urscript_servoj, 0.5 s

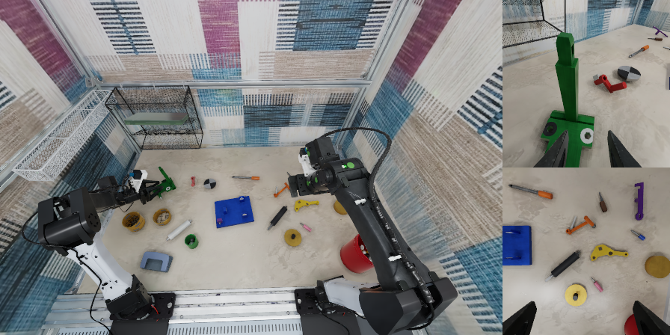R joints 11 77 84 -70 2 3, 304 -247 246, 44 6 -90, 13 -99 0, 91. L joints 27 118 64 1 69 48, 443 357 70, 61 -73 -31, -75 -66 8, 38. Camera -45 -60 794, 62 -1 -78, -3 -100 -1
servoj([0.1961, 1.3467, 1.4700, -1.2253, 0.0320, 0.0595]) # right
rq_move(0) # right
servoj([0.4799, 2.0672, 1.1190, 0.0115, 1.2000, 0.8339]) # left
rq_move(150) # left

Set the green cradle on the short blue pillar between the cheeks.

servoj([0.1961, 1.3467, 1.4700, -1.2245, 0.0320, 0.0595]) # right
servoj([0.5066, 2.1659, 1.1744, 0.1060, 1.3047, 0.8666]) # left
